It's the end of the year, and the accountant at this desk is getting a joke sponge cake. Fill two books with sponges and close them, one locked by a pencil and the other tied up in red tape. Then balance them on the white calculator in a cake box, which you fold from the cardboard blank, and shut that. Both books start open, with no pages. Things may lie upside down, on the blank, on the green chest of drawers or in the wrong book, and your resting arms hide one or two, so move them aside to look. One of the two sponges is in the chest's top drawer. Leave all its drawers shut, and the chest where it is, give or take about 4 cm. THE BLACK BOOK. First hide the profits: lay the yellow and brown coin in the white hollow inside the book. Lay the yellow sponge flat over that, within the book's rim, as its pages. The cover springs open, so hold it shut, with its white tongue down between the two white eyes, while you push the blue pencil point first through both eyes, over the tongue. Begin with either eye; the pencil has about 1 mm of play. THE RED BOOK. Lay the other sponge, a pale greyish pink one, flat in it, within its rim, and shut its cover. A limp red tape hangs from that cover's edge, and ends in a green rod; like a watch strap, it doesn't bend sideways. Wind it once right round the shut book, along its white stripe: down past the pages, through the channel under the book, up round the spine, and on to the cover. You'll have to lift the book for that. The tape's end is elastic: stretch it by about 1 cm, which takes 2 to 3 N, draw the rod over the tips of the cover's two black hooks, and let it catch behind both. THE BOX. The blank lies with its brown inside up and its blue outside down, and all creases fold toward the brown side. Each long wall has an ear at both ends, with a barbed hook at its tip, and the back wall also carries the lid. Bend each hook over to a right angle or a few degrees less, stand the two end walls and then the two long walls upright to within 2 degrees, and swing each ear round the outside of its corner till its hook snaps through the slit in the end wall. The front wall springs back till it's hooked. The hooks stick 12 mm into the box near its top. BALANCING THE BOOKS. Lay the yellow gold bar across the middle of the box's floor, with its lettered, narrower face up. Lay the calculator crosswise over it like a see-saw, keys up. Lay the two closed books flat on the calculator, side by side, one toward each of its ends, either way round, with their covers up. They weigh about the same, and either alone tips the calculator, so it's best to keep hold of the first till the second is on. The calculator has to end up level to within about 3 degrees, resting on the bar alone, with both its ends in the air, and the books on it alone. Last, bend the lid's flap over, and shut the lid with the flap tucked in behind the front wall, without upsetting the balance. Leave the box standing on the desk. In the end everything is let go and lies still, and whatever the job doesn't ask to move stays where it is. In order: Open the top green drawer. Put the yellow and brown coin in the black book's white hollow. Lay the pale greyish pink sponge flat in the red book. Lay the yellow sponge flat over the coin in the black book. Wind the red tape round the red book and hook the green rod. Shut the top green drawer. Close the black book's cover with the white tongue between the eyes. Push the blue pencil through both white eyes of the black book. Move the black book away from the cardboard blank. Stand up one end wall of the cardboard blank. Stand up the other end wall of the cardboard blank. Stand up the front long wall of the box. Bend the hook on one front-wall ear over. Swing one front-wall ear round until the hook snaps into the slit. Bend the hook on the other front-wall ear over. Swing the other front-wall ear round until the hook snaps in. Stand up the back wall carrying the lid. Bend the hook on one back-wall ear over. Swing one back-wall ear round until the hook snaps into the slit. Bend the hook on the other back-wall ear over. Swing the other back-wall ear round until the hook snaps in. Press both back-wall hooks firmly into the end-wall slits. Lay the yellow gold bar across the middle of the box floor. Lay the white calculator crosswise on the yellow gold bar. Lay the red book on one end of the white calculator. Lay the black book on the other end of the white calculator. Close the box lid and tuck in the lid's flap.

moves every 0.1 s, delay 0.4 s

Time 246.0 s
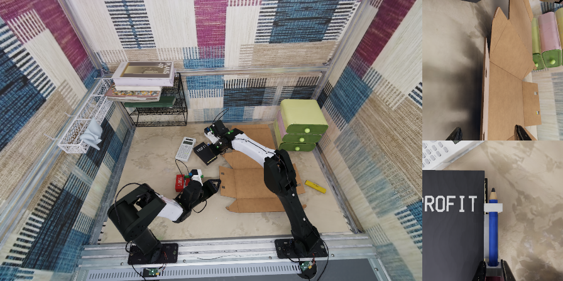C551 R499705397469588536577500564015 L505708348564540566550413504046

R501504499
R501504499
R501512499
R501520499499501499490
R501525498
R500526500
R500527500500501499490
R499525501
R499523501499501499490
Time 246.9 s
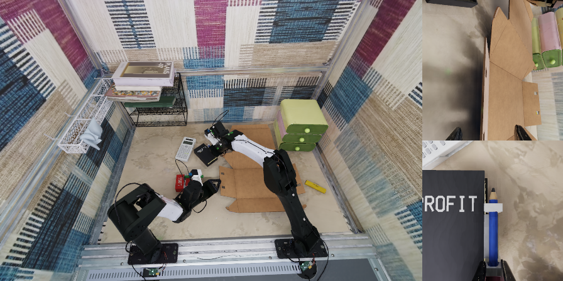C551 R500708396470588536577500564015 L505708348564540566550413504046

R499522500
R500521499498500498490
R501522498498500497490
R500514498498500498490
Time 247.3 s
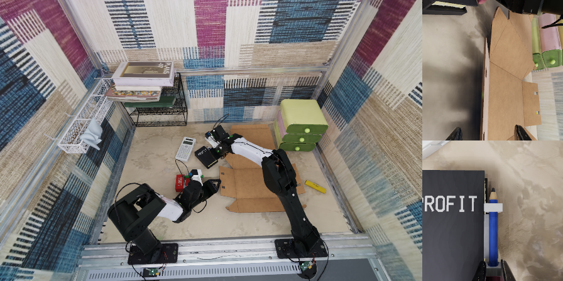C551 R500713396470588536577501563015 L505708348564540566550413504046

R500506498498499499490
R499506498
R500506498
R500506499
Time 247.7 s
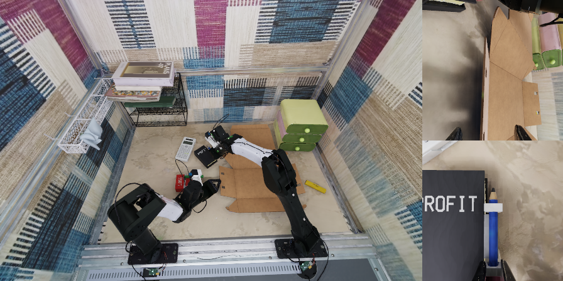C551 R500713396469587537577501563015 L505708348564540566550413504046

R500506499
R500506499
R500506498
R500506499
R500506499
R500506499
R500506499
R500506499
R500506499
R500506499
R500511498498500498490
R500515498498500497490
R501519498497500497490
R500519498497500497490
R500519498497500497490
R500518498497500497490
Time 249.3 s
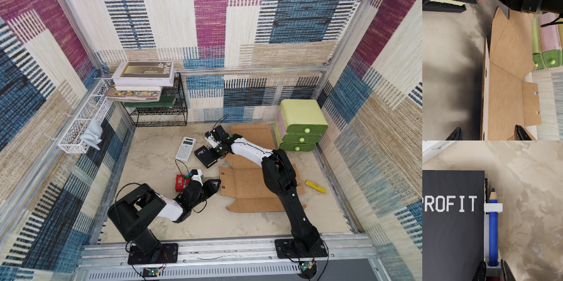C551 R500713396469588537578501563015 L505708348564540566550413504046

R500511498498500498490
R500505499500500499490
R500505499
R500505499
R499505498
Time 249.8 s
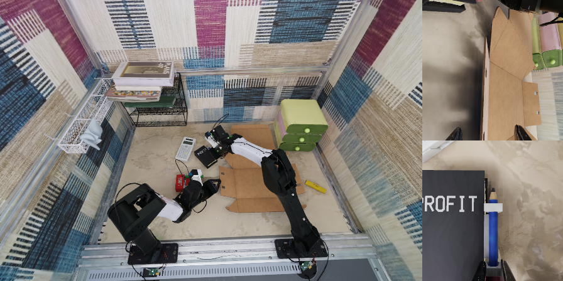C551 R500713396470588537578501563015 L505708348564540566550413504046

R500505498
R500505498
R499505498
R500506498
R499505498
R499505498
R499505498
R499505498
R499505498
R499505498
R500502499
R500499501
R500499501500500500518
R500499501500500500518
R500499501500500500515
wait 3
R500478500501500501500
